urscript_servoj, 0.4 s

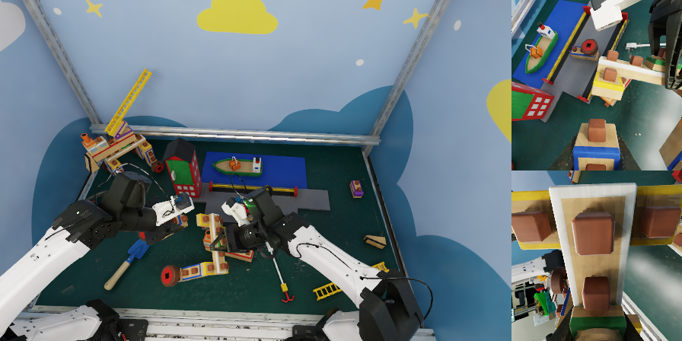R joints 42 79 58 -29 -42 35, 186 9 186, -9 81 -58, 32 -53 -79, 31. L joints -31 64 67 -55 16 34, 229 117 238, 37 -53 -76, -90 -40 -16, 31. Camera -115 -76 901, 62 -1 -78, 3 -100 3
servoj([0.7350, 1.3778, 1.0113, -0.5147, -0.7353, 0.6184]) # right
rq_move(169) # right
servoj([-0.5479, 1.1204, 1.1720, -0.9554, 0.2747, 0.5884]) # left
rq_move(169) # left

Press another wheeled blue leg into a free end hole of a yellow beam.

servoj([0.7346, 1.3816, 0.9950, -0.4958, -0.7367, 0.6183]) # right
rq_move(255) # right
servoj([-0.5809, 1.1547, 1.1147, -0.8540, 0.2484, 0.5440]) # left
rq_move(255) # left
